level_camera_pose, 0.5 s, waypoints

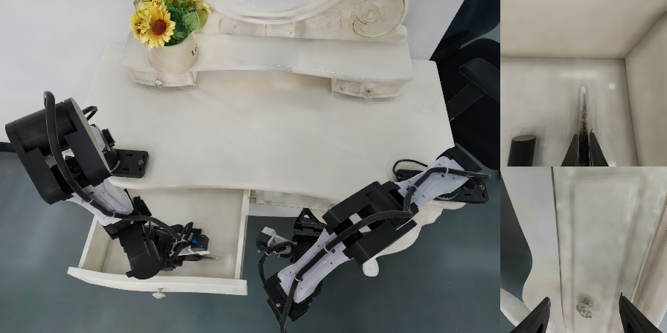R 125 830 291, 9 40 91, 2 -91 40, 64. L -147 856 214, 63 78 -6, -7 -2 -100, 9. Camera 908, -1 88 48, 100 1 0
R531707323509540591502409540064 L463714304563578494493498400009

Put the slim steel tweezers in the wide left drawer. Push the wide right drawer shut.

R531707323509541591502409541064 L461720306560580496492501400000
